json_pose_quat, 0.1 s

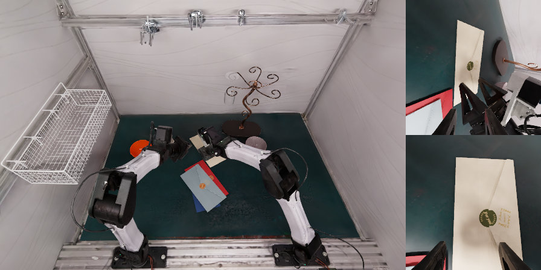R 464 37 45, 53 23 -81, 49 -87 8, 62. L 427 133 121, 54 -53 -65, 38 -53 76, 31. Camera -122 63 883, 64 0 -77, -1 -100 -1
{"right": {"position": [0.464, 0.037, 0.045], "rotation": [0.043, -0.917, -0.256, -0.303], "gripper": 0.062}, "left": {"position": [0.427, 0.133, 0.121], "rotation": [0.377, 0.855, 0.304, 0.185], "gripper": 0.031}}

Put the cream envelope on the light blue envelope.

{"right": {"position": [0.463, 0.037, 0.045], "rotation": [0.044, -0.917, -0.255, -0.303], "gripper": 0.063}, "left": {"position": [0.481, 0.128, 0.105], "rotation": [0.404, 0.860, 0.264, 0.165], "gripper": 0.032}}
